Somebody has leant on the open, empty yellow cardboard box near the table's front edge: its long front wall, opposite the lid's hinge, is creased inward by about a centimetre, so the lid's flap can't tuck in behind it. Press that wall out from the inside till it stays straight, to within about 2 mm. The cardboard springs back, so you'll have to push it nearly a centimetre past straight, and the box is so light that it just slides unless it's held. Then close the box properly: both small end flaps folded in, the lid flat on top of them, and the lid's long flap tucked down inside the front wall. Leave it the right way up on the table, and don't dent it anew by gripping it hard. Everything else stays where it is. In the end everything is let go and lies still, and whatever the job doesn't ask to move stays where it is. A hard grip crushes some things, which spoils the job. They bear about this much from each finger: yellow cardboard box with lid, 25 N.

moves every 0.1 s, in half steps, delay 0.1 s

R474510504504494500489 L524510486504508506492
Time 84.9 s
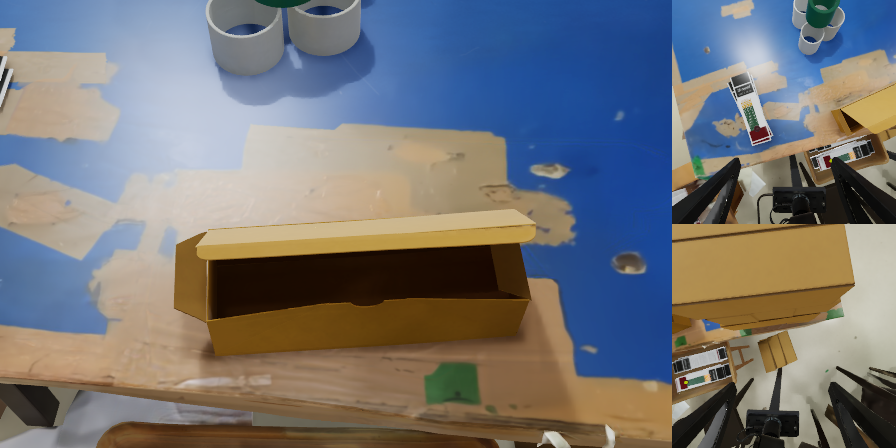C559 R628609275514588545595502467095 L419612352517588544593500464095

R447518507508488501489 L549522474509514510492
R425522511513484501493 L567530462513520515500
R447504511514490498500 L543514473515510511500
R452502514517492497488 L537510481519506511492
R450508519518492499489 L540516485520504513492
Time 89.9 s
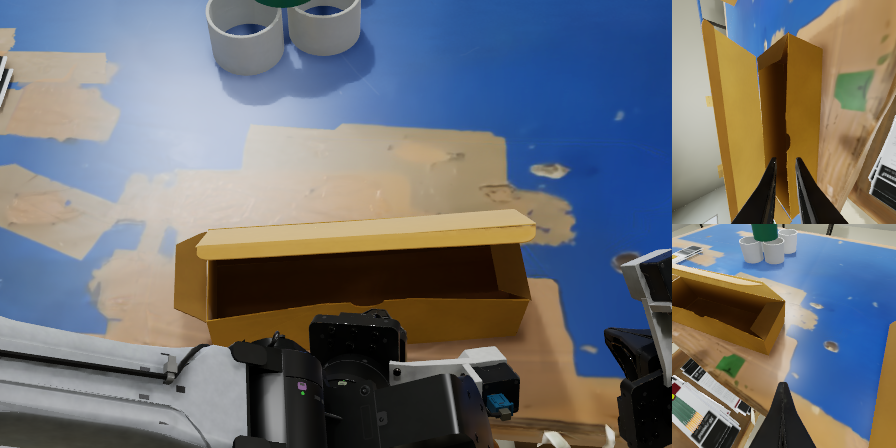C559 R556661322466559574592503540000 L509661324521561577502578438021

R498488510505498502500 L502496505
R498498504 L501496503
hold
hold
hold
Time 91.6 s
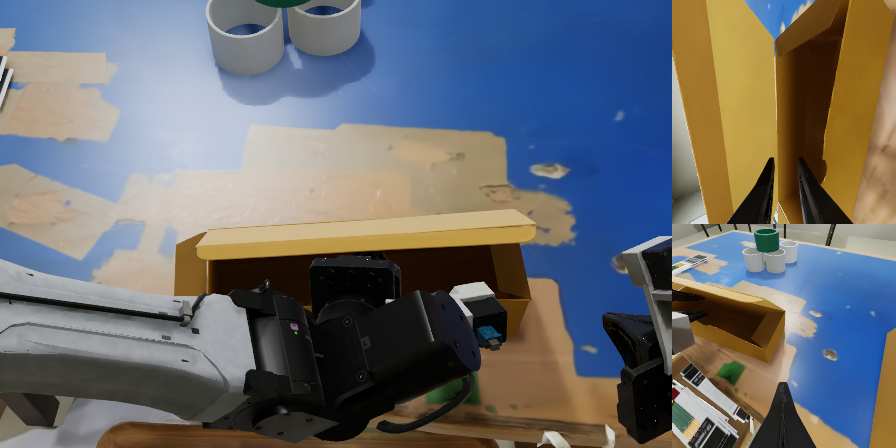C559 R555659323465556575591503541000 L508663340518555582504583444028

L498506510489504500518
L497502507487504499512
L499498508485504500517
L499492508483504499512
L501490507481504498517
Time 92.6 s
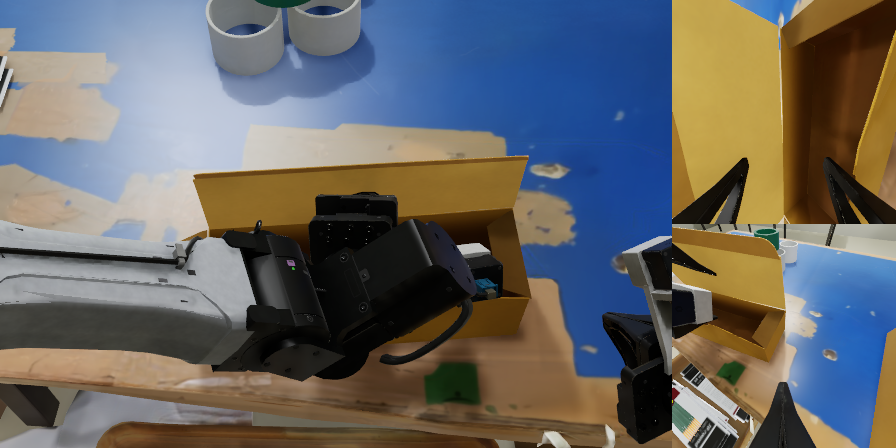C559 R555659323465556575591503541000 L508663347517564575503575434078

L497502488480504496486
L498506486472504494486
L498506484468502493492
L500508485466500492485
L500512480466500492485
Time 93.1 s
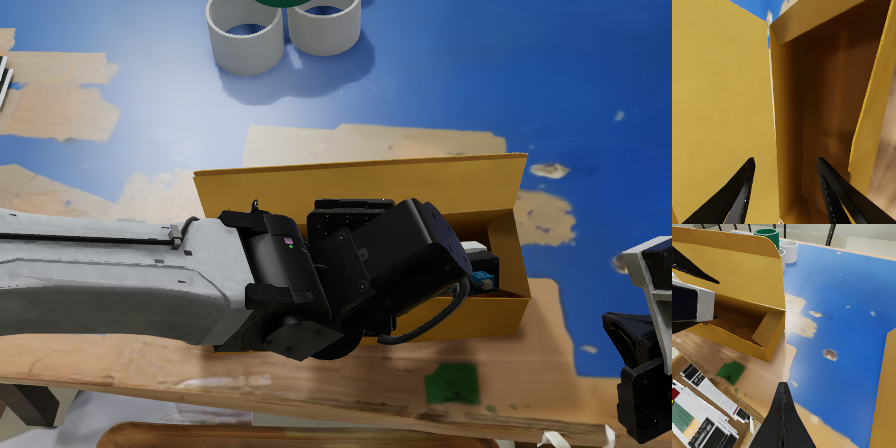C559 R555659323465556575591503541000 L508664346519572567503568427058

L498518479464500493492
L495518481471500496500
L497516483477500497500
L498512486486500498500
L497510488487500499500
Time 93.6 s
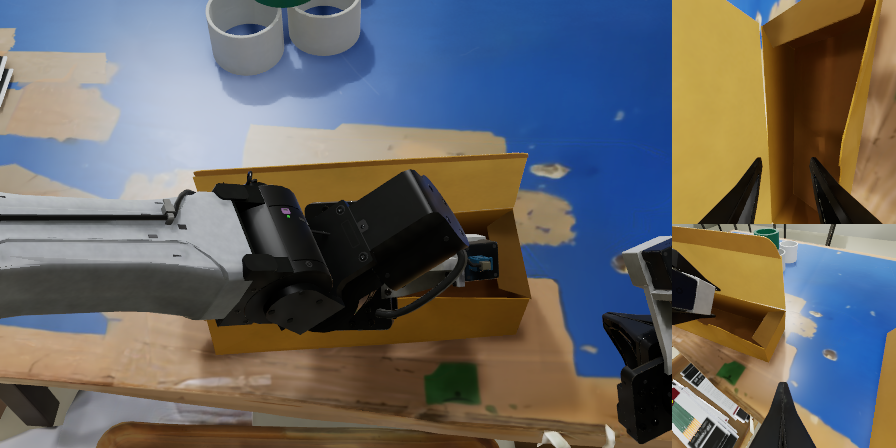C559 R555659323465556575591503541000 L508666345520579558504559419051

L498508490490500498500
L498508490490500498500
L499506493492500499500
L498504495
hold
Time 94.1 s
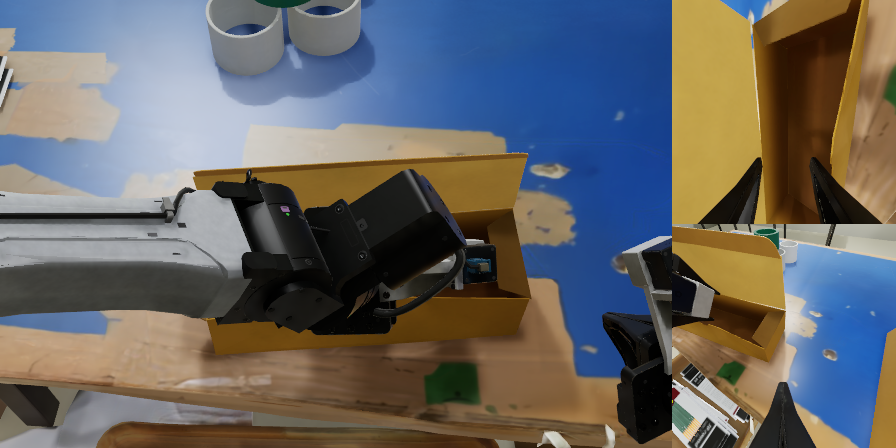C559 R555659323465556575591503541000 L507667343521581555505556417051

hold
hold
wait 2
L501496503
hold
hold
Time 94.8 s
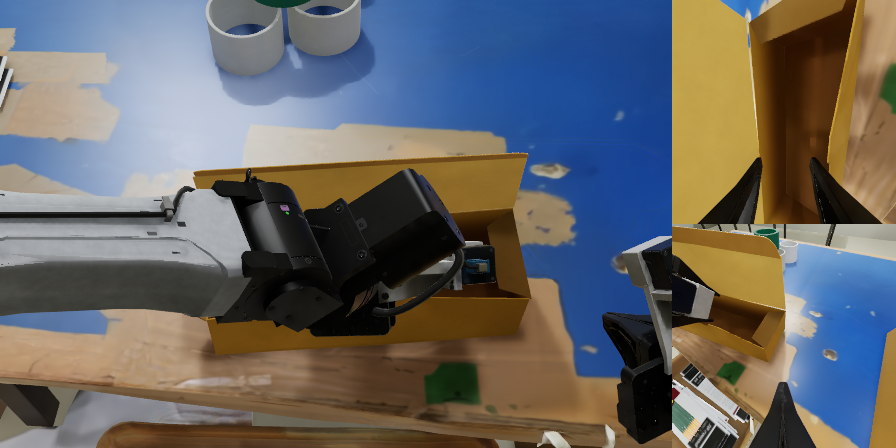C559 R555659323465556575591503541000 L507667343521581554505554416051

hold
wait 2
L499510502487500499500
L500522504475500498500
L502532505464500497494
L500544500455500498494
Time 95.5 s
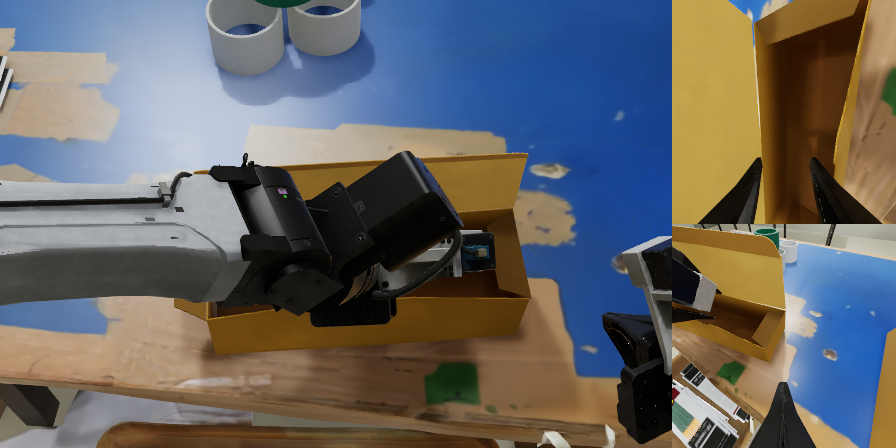C559 R555659323465556575591503541000 L508667345522584550506550414049

L499546487454502499500
L500542480454504499500
L502536477457504498500
L501534478459504499500
L499530478467504501500
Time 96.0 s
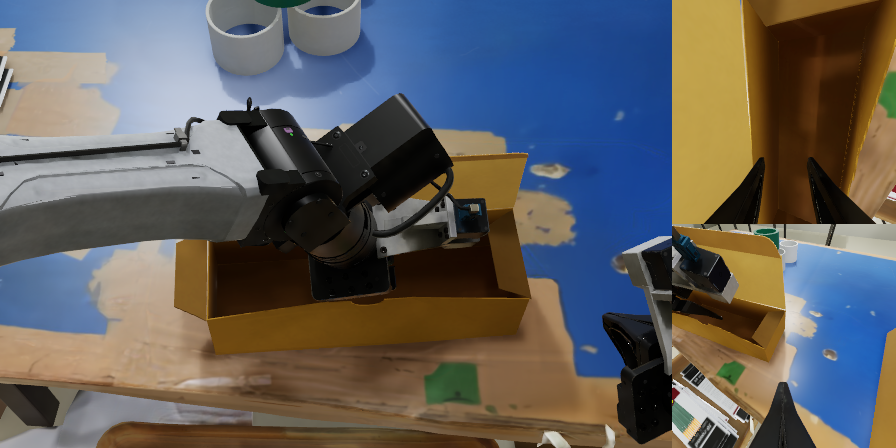C559 R555659323465556575591503541000 L508673347524593528508527404045

L496524479478504501511
L497518483484504502511
L498514486490502502513
L498512490493502501508
L499512488495502502511
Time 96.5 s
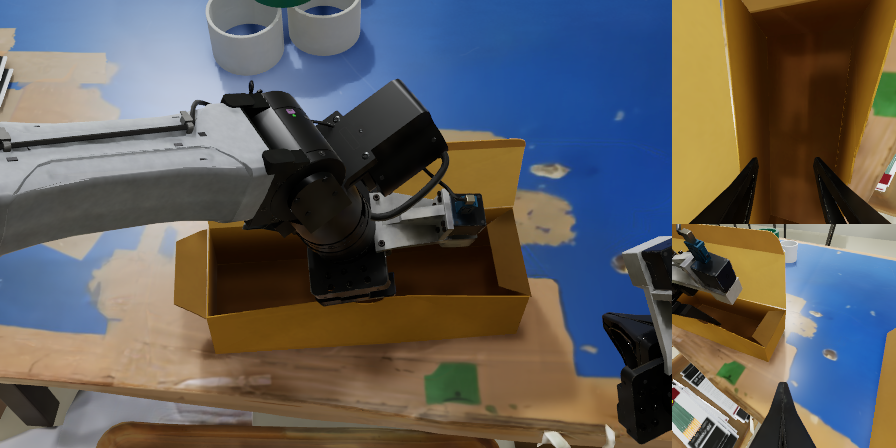C559 R555659323465556575591503541000 L508674346524595520508519402062

L499512487495502502507
L499512487495502502509
L499512487497502503507
L499512487497502501509
L499512487499502502507
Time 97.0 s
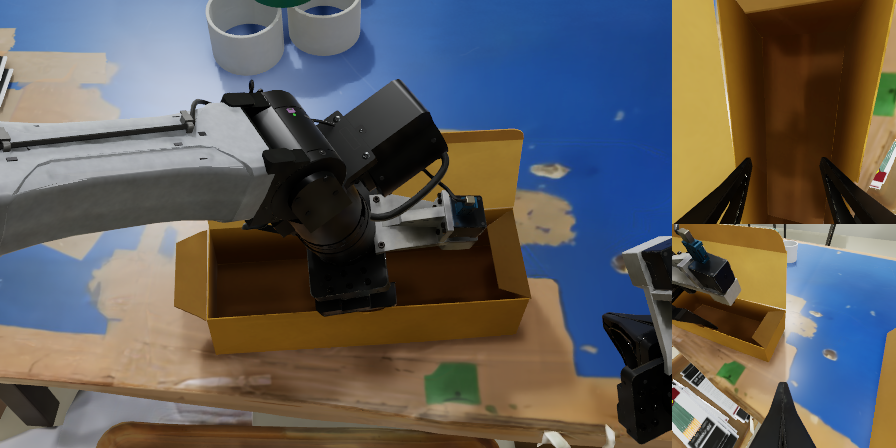C559 R555659323465556575591503541000 L508674345524595518508517402073

L499512488499502502509
L498512490499502502507
L498512495499500502505
L498512495
L498510495
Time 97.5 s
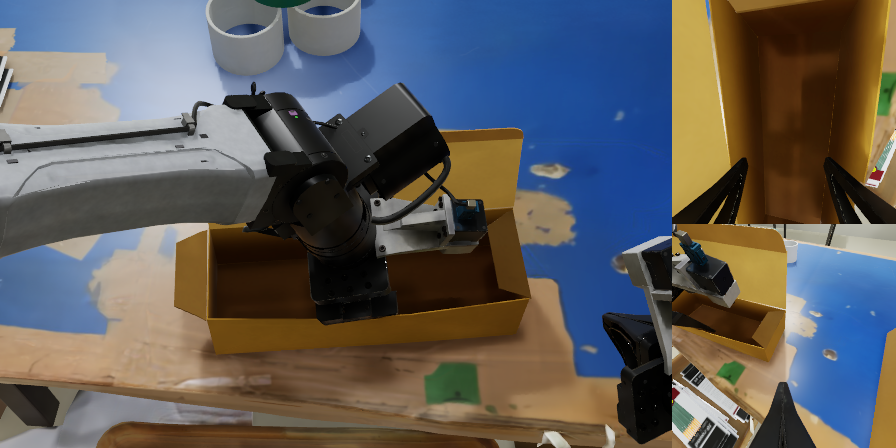C559 R555659323465556575591503541000 L508675344524596517508516402080

L498510495
L498510495
L497510497
L497510497
L496510498
L496510498
L496510498
L496510498
L496510498
L496510498
R483504523 L496510498
R466510548 L496510498
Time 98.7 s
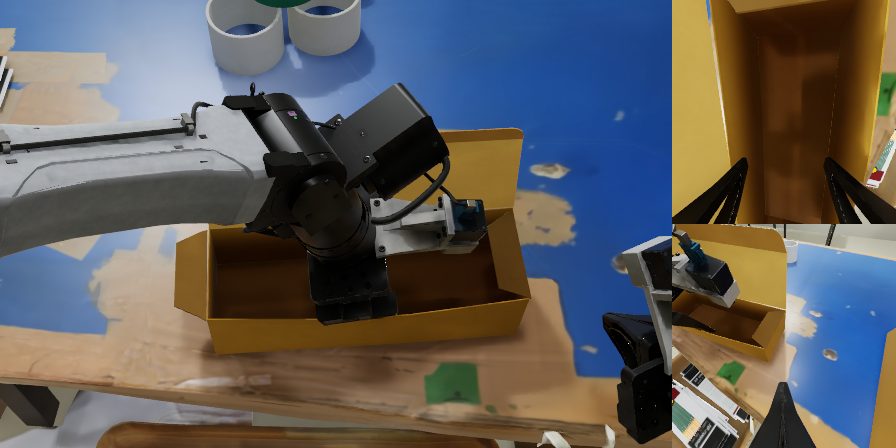C559 R555659324465556575591503541000 L508675344524595517508516402080

R457516562 L496510498
R450524563 L496510498
R451526561 L496510498
R453522562 L496510498
R466526546 L496510498
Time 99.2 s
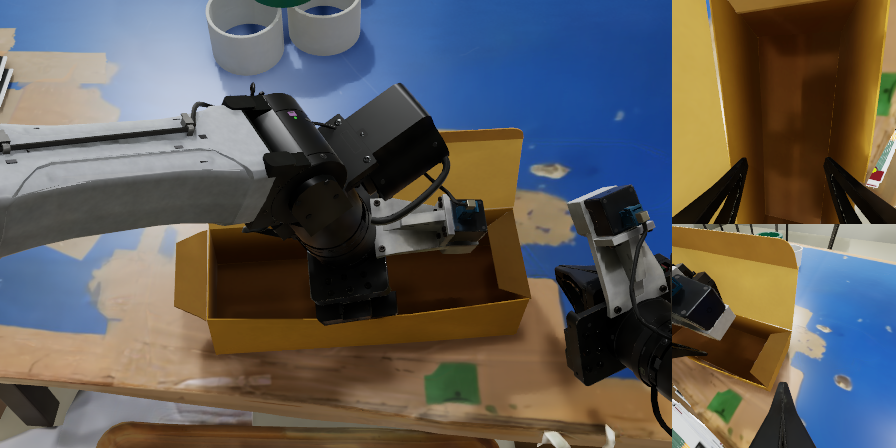C559 R545660338463554575591502542000 L508675344524595517508516402080

R477532527 L496510498
R488538512496504498500 L496510498
R491538505 L496510498
R491534505 L496510498
R491528505 L496510498
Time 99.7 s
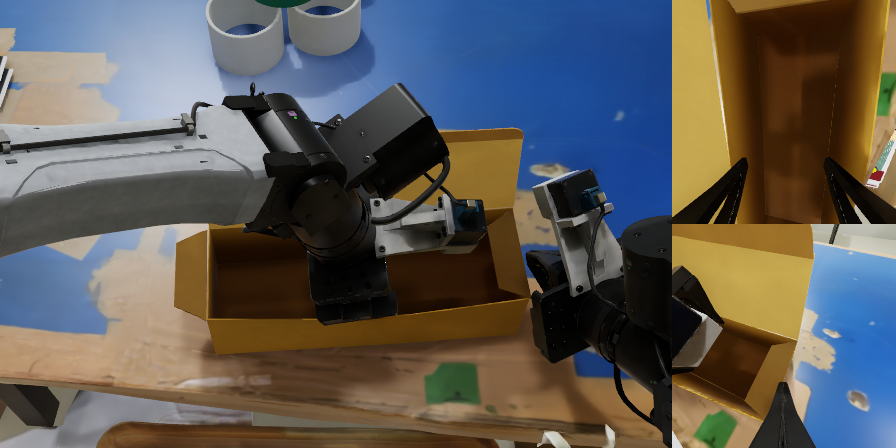C559 R543665341464556575591502542000 L508675344524595517508516402080

R490526507 L496510498
R490526507 L496510498
R492524503 L496510498499500502496
R494524499 L496510500
R495524498 L497510503499500502492
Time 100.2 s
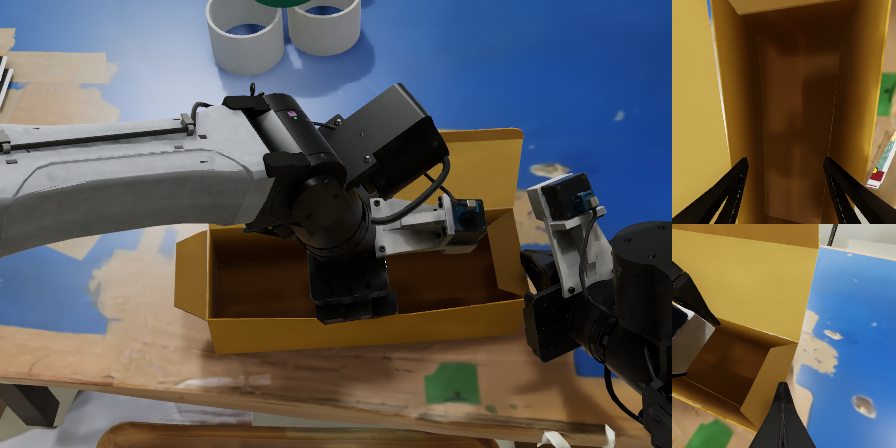C559 R542667343465554576591502541000 L508675344524595518508517402077

R495524496 L495508502499500502495
R495524496 L496508500498502504490
R496524494 L496506500497502503493
R499524493495500498500 L496504500497502503486
R501522492493500497500 L496502500497502503490
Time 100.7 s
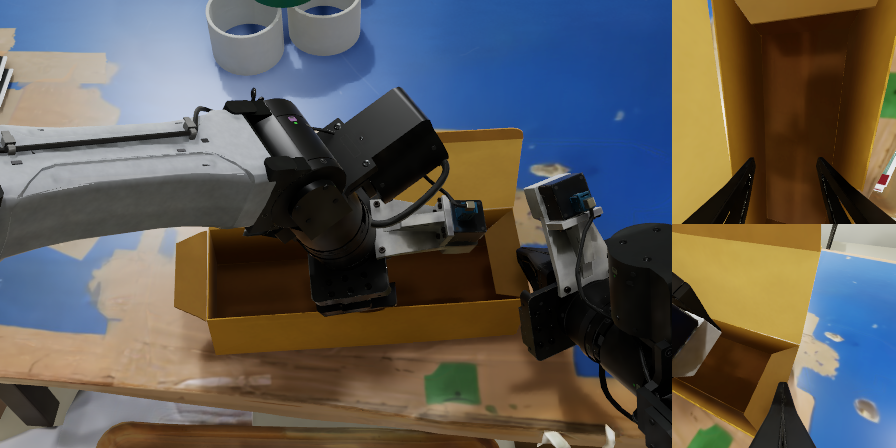C559 R541667344465553577591502541000 L508676345524595519508518402062

R501522492493500497500 L497500497497502501480
R501522492492500499500 L498498495497502501485
R501522492492500499500 L493470486505502502476
R502522490493498497500 L491438481513504501484
R502520490493498497500 L490434483513502501491
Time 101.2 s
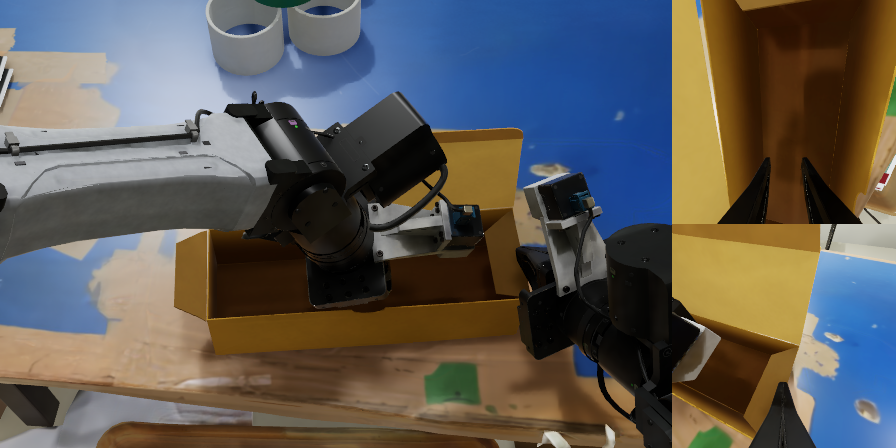C559 R541667344465553577592502540000 L506677344522596520508519402025

R502520490493500497500 L471416481514502498485
R502520490493500497500 L449410486517500497485
R502520490493500497500 L431414487516500498492
R503518493493500497500 L426418489518500493500
R503516493495500498500 L423426492518500488500
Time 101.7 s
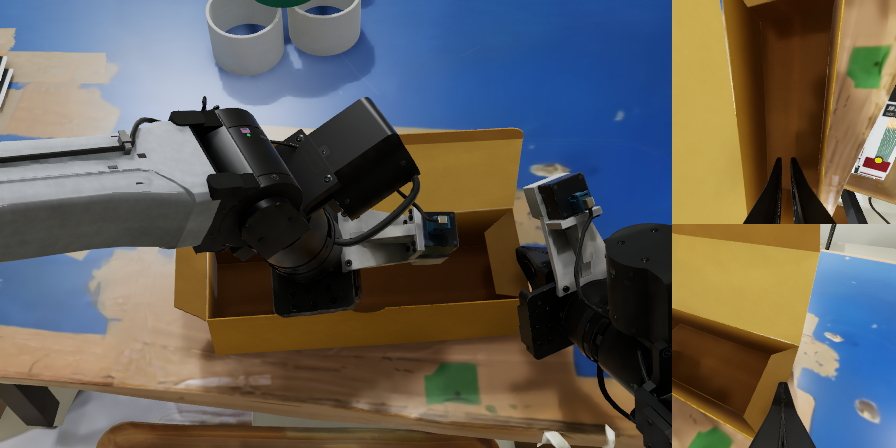C559 R541667344465553577592502540000 L499667340522594527507526404010

R501516492495500498500 L426436494516498488500
R501516492 L430442504519496478495
R503516493 L433446508520496470495
R501516492 L434454506519496467500
R501516492 L440452508520498465496
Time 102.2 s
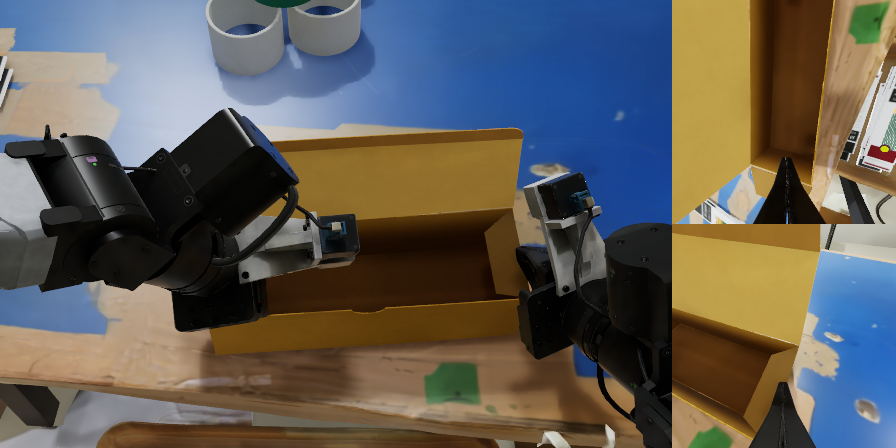C559 R541667344465553577592502540000 L480662337527590535513533406001

R503516493 L448454508520500465500
R501516492 L449460506516502468500
R501516492 L474462504513504475500
R503516493 L485466504510508483500
R501516492 L488474503507508488500
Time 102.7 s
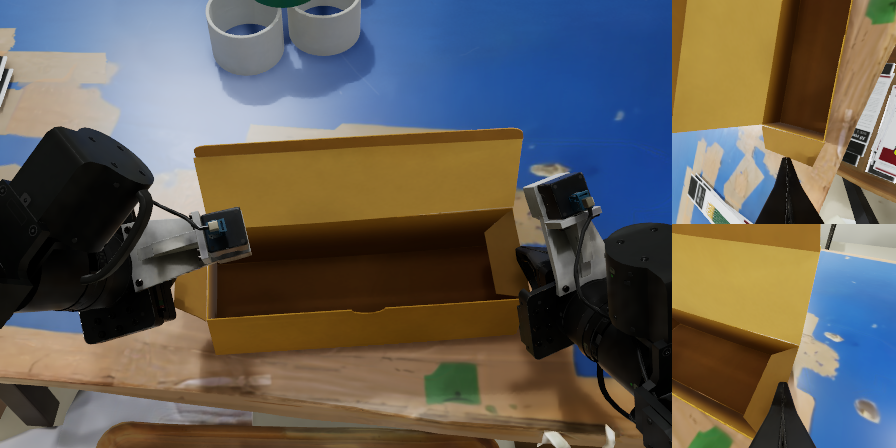C559 R541667344465553577592502540000 L466660337537582543523537410000

R501516492 L478480501506508492500
R503516493 L478480499505508493500
R503516493 L486476498506508492500
R503516493 L490478498505508493500
R501516492 L491480496502508495500
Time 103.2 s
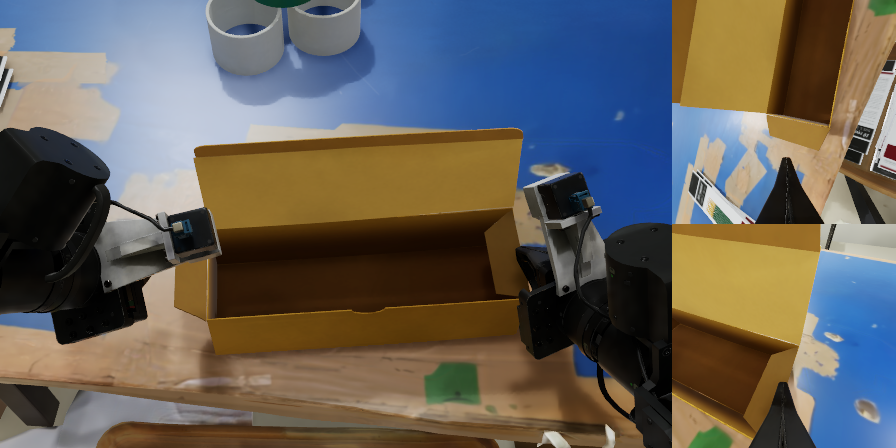C559 R541667344465553577592502540000 L460660337539581544523538411000

R501516492 L491482496502508495500
R503516493 L489482495502506495500
R501516492 L488486493502506495500
R501516492 L495482496502506495500
R503516493 L500482496502508496500
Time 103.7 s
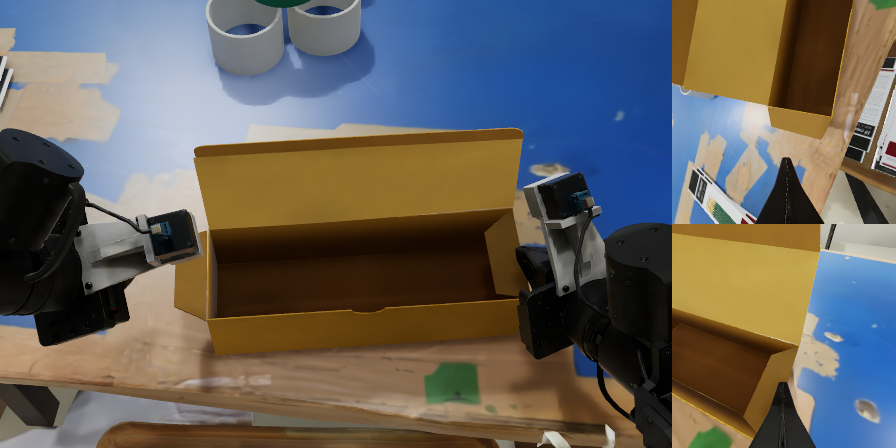C559 R541667344465553577592502540000 L457660337539580545524538411000

R503516493 L504480495502508496500
R503516493 L504480495502506496500
R501516492 L506480496502506496500
R501516492 L505480498502506496500
R503516493 L504480500504504495500
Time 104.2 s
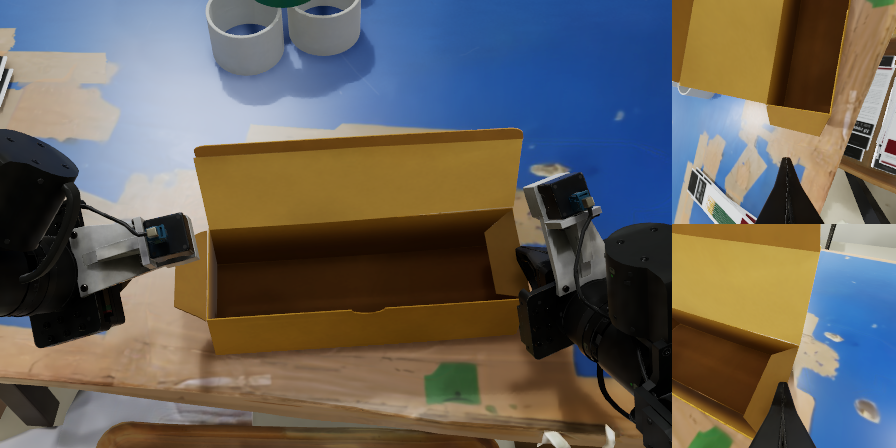C559 R541667344465553577592502540000 L457660336540581543522537410000

R503516493 L505482502504502495500
R501516492 L505484502
R501516492 L505490504
R501516492 L505492504
R503516493 L503494503
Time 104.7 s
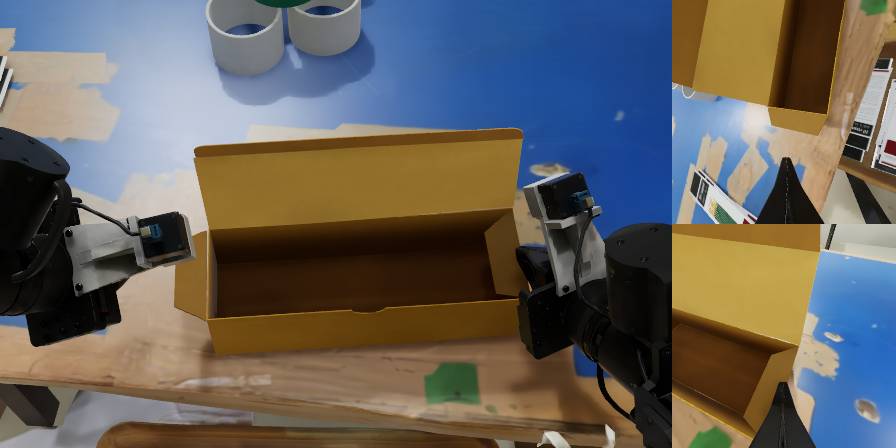C559 R541667344465553577592502540000 L457658336542579544522538410000

R503516493
R501516492
R501516492
R501516492 L504518502
R501516492 L507536503
R503516493 L510552507
R501516492 L508566506
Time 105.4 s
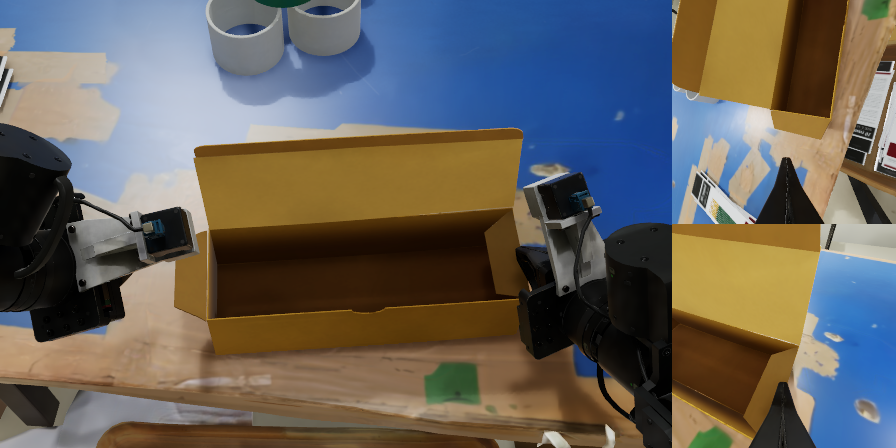C559 R541667344465553577592502540000 L458659337543579545522539411000

R503516493 L510564507
R501516492 L514558508
R501516492 L525538509
R501516492 L534522508
R503516493 L538510508
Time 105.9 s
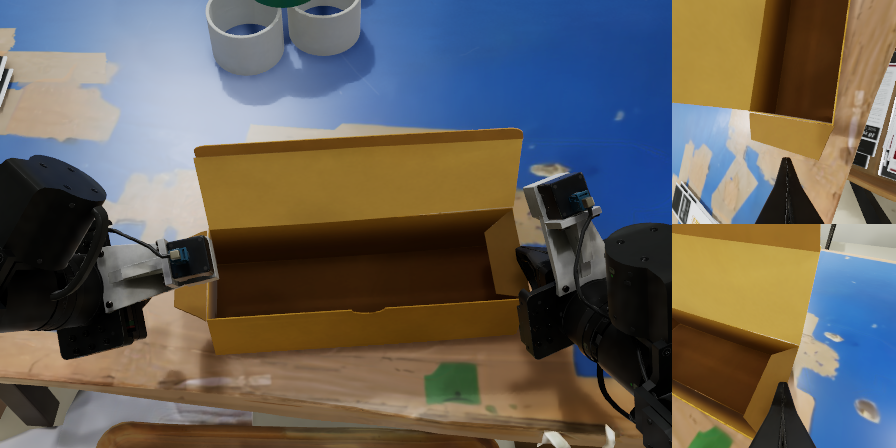C559 R541667344465553577592502540000 L461670338542580542519538409000

R501516492 L535504511503496497500
R503516493 L527488514503494497500
R501516492 L524474515504494495500
R501516492 L523470512504494495500
R503516493 L519478506
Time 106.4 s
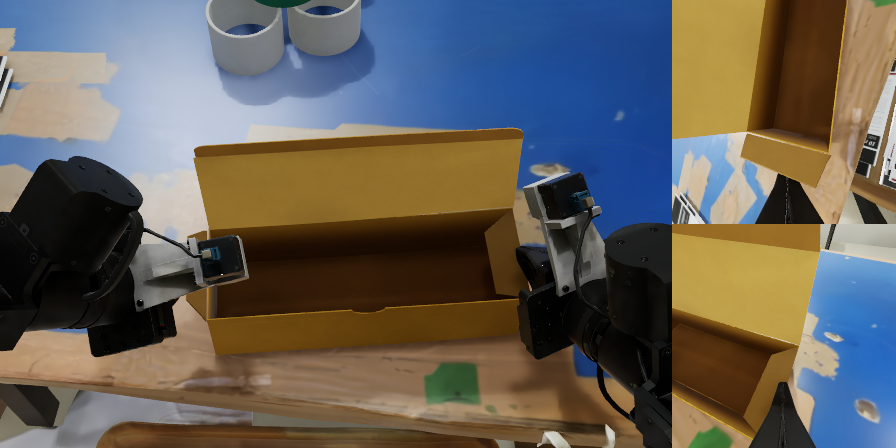C559 R541667344465553577592502540000 L467668339543579543519539410000

R501516492 L520490500
R501516492 L522500501497494503500
R501516492 L523510502497494503500
R501516492 L523514502498494504500
R503516493 L521520503498494504500
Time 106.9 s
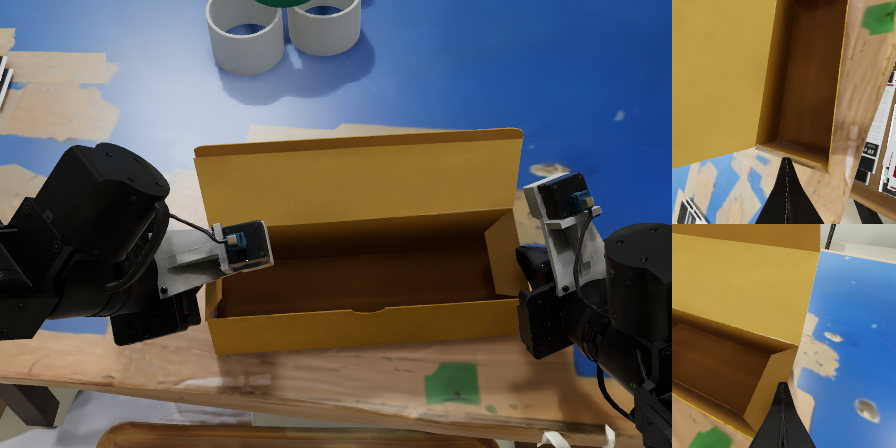C559 R541667344465553578592502540000 L473666339543579543519538410000

R501516492 L522522505
R501516492 L518522508501494498500
R503516493 L515522506502494496500
R503516493 L516476503513494506500
R501516492 L519436497524494515500
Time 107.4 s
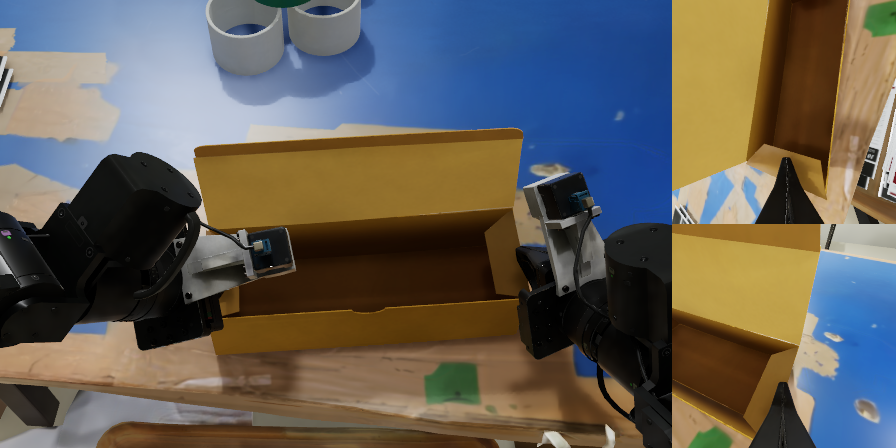C559 R541667344465553578592502540000 L476668339543579544519539410000

R501516492 L525410507536494522500
R501516492 L521404522541490525500
R501516492 L508416532544488530500
R503516493 L503430534543488536500
R501516492 L505438533543488541500
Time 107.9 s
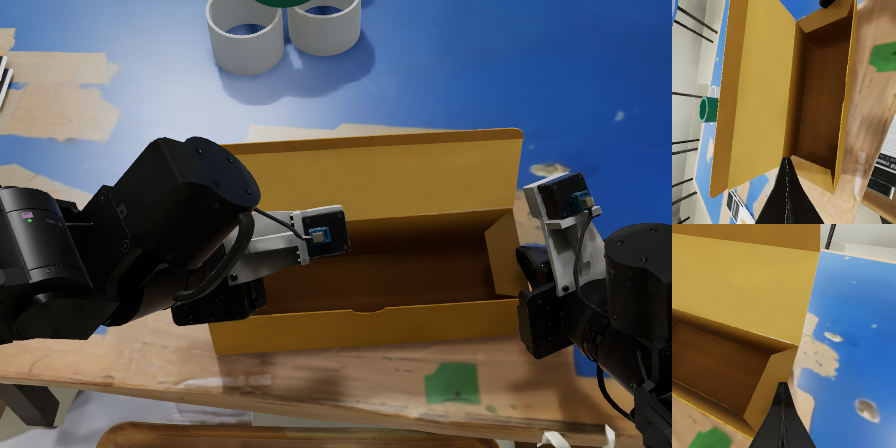C559 R541667344465553578592502540000 L486647341537570562515561422000

R501516492 L506438531543490541500
R501516492 L511444544546490535500
R503516493 L511456555544490530500
R503516493 L507474553535490524500
R501516492 L510488552528492517500
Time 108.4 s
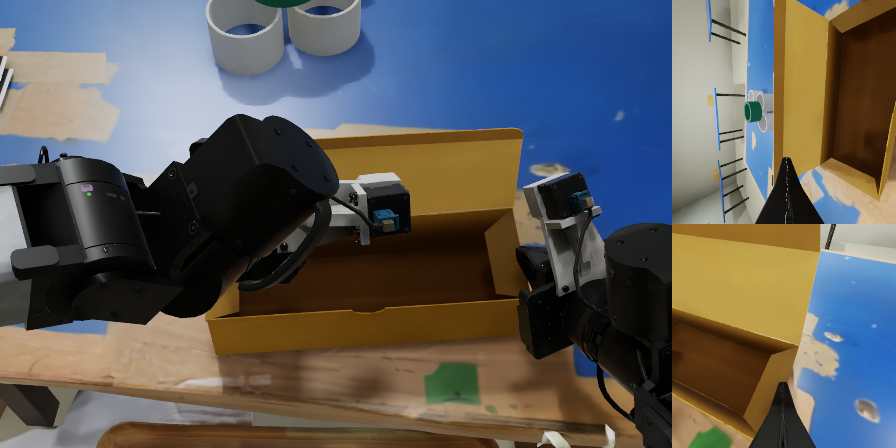C559 R541667344465553578592502540000 L491637347524559577503579439000

R501516492 L513492550523494508500
R501516492 L513494550521494503500
R503516493 L511496544517494501500
R503516493 L512496538515496500500
R501516492 L510498533513496499500
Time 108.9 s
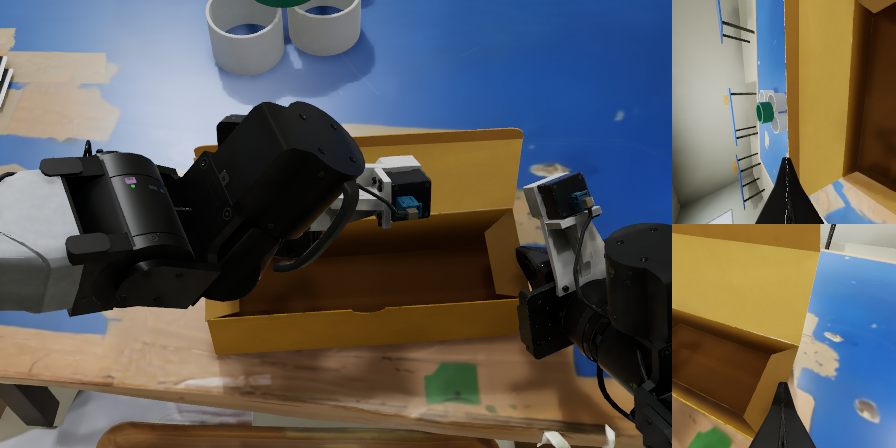C559 R541667344465553578592502540000 L494637354521553582500584446000

R501516492 L509498530512496499500
R503516493 L507500529512494499500
R501516492 L507502529509494500500
R501516492 L506504527509494500500
R503516493 L504502521507494499500
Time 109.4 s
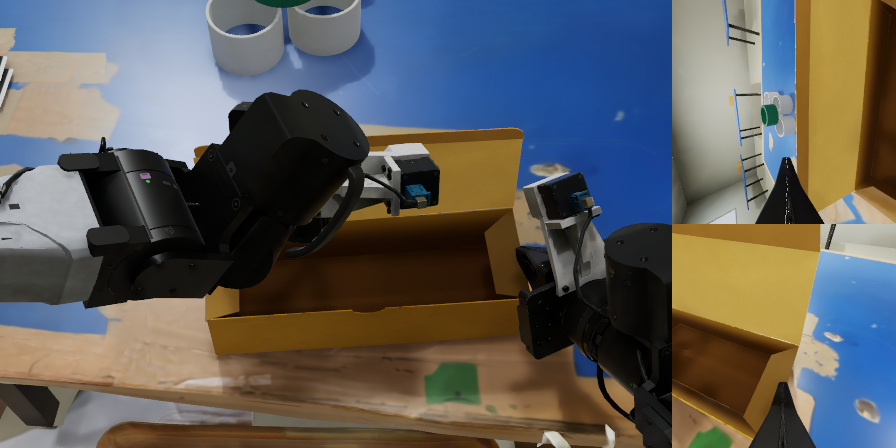C559 R541667344465553578592502540000 L495637358521550584500586449000

R501516492 L502498514507494499500
R501516492 L500498511507494499500
R503516493 L500498511504494500500
R503516493 L500500511504494500500
R501516492 L499502508504496500500
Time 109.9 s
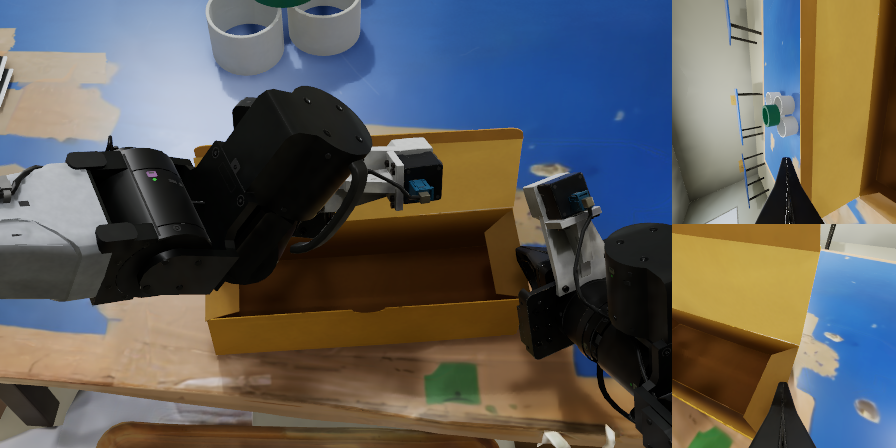C559 R541667344465553578592502540000 L496637359521549585500587450000

R501516492 L498502505
R503516493 L497500503
R501516492 L496504500
R501516492 L496508500
R503516493 L496508498
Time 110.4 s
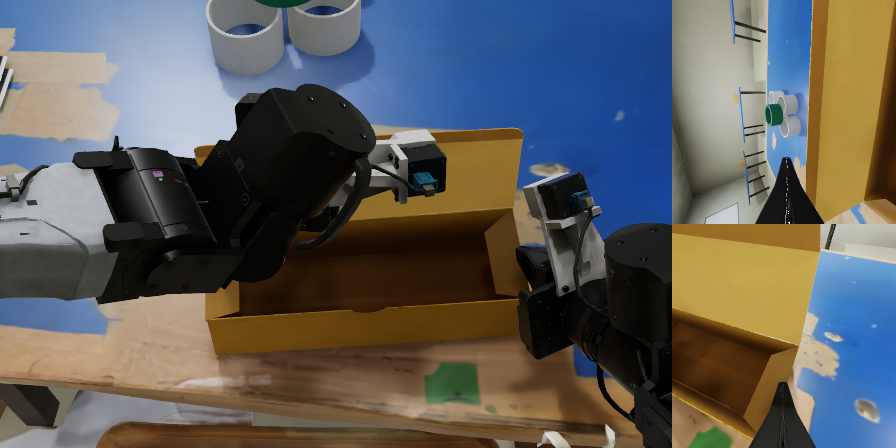C559 R541667344465553578592502540000 L496636360520546586502588452000

R501516492 L496508498
R501516492 L497508497
R501516492 L497508497
R503516493 L499506497
R503516493
R501516492
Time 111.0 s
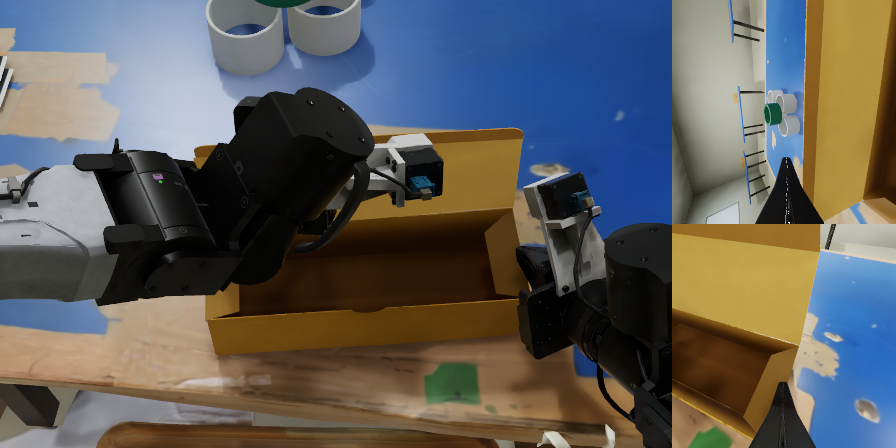C559 R541667344465553578592502540000 L495637360520547586501588452000

R501516492
R503516493 L504512506506500501500
R503516493 L510526513513498501500
R501516492 L509526510521498503500
R501516492 L508514506526498501500
R503516493 L507504499529500500500
